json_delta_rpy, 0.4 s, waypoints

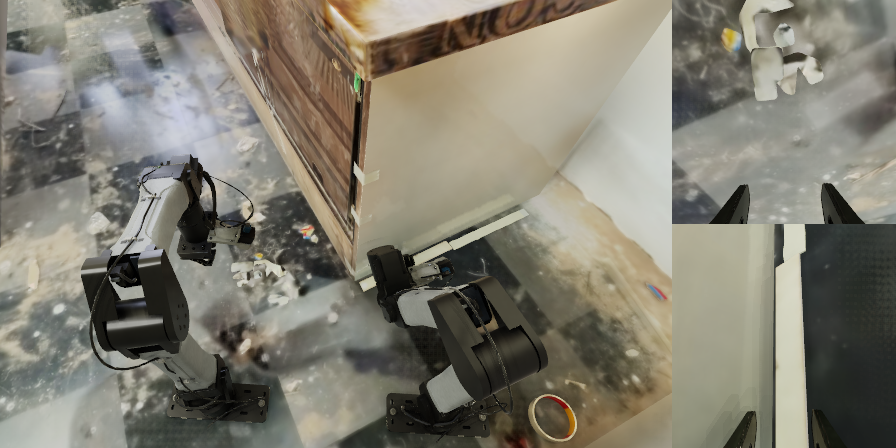R 322 -176 25, 73 -31 -61, -68 -39 -62, 37. L 281 279 117, -1 1 -100, -100 -8 1, 48. Camera -116 -29 857, 55 4 -83, 6 -100 0

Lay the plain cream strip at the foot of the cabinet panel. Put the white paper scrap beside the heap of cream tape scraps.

{"right": {"position": {"x": -10.8, "y": -4.6, "z": 15.3}, "rotation": {"roll": -0.2, "pitch": -0.4, "yaw": -0.5}, "grip": 0.41}, "left": {"position": {"x": -15.2, "y": 51.3, "z": 36.1}, "rotation": {"roll": -0.5, "pitch": 0.0, "yaw": 4.3}}}
